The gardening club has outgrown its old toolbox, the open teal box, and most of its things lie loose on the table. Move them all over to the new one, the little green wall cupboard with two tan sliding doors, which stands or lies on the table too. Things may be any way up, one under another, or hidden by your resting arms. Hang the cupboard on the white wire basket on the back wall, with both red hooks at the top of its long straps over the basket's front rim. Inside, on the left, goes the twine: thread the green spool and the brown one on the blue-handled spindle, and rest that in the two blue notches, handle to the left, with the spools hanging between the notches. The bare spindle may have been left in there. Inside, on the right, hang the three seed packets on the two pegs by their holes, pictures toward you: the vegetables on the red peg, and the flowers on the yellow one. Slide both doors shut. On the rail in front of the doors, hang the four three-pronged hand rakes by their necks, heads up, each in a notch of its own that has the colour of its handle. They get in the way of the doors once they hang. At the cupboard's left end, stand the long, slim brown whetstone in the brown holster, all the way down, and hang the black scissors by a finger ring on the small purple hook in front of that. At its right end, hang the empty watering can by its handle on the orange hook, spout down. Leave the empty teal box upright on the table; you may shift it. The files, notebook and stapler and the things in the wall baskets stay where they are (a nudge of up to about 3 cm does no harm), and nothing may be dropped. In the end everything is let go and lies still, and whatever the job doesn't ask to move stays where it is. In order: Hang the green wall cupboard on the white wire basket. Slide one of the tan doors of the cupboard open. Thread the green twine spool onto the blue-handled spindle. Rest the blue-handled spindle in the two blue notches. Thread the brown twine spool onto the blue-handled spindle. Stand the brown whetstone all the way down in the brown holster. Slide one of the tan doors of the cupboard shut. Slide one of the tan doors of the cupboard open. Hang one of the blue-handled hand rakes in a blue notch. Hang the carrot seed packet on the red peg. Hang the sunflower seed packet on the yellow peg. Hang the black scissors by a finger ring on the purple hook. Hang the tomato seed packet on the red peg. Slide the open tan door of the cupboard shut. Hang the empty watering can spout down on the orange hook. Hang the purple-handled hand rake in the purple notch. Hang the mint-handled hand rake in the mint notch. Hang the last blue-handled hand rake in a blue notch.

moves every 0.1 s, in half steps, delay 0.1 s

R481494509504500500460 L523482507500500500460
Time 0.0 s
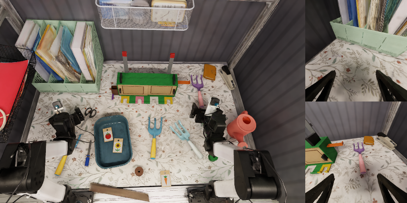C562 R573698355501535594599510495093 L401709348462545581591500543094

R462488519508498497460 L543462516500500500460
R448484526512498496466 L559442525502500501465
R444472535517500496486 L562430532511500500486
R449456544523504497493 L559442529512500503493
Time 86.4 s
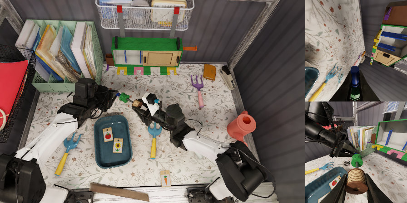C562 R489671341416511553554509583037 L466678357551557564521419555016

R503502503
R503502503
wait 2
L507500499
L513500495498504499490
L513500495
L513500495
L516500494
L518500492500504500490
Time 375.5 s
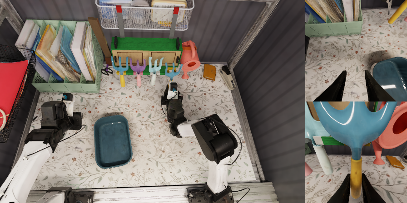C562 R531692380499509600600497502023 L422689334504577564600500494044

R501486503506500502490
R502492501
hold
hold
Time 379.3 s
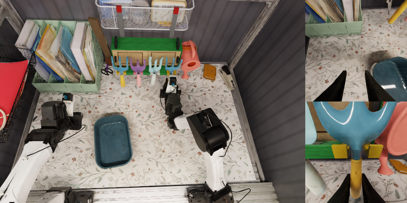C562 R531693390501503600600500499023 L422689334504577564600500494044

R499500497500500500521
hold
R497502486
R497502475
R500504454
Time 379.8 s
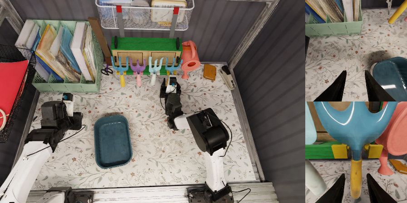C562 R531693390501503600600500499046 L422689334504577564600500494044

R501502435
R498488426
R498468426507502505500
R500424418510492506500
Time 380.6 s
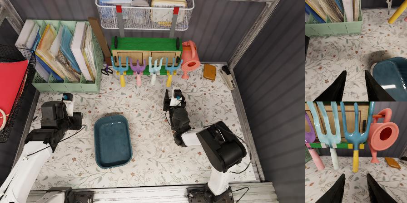C562 R532683367491502600600501509046 L422689334504577564600500494044

R482410397502456496500
R484460428494468493500
R485500459490480492500
R486536486487490490500
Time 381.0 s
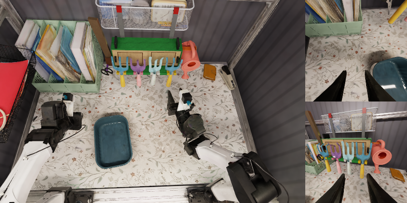C562 R530663354474492596596503526046 L422689334504577564600500494044

R492548492485494489500
R499538493489496491500
R499530493492498492500
R499522493493498495500
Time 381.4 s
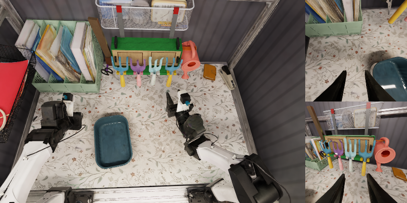C562 R529666353471497596596501529046 L422689334504577564600500494044

R502510496
hold
hold
R501494498
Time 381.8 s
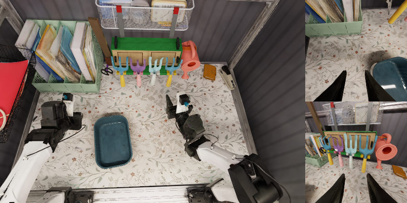C562 R529669352470501595595500530046 L422689334504577564600500494044

R500494500
R500494500
R500494500
R502494501
R500494500
R500494500
R500494500
R502494501
R502494501
R502494501
R500494500
R500496500
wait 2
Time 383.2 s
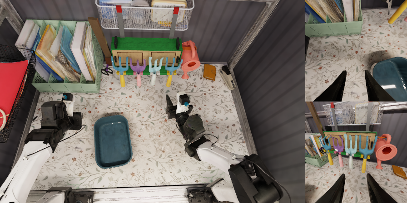C562 R529668352470500595595500530046 L422689334504577564600500494044

hold
hold
hold
hold
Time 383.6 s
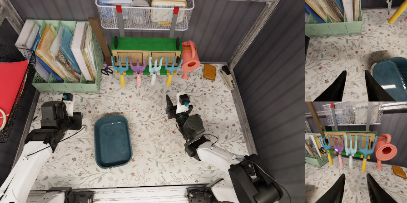C562 R529668352470500595595500530046 L422689334504577564600500494044

hold
hold
hold
hold
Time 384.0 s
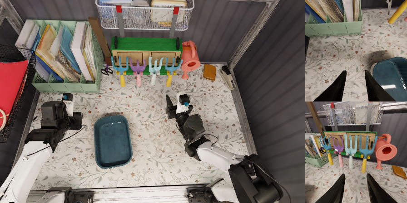C562 R529668352470500595595500530046 L422689334504577564600500494044

hold
hold
hold
hold
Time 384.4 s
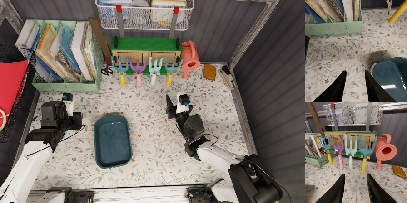C562 R529668352470500595595500530046 L422689334504577564600500494044

done
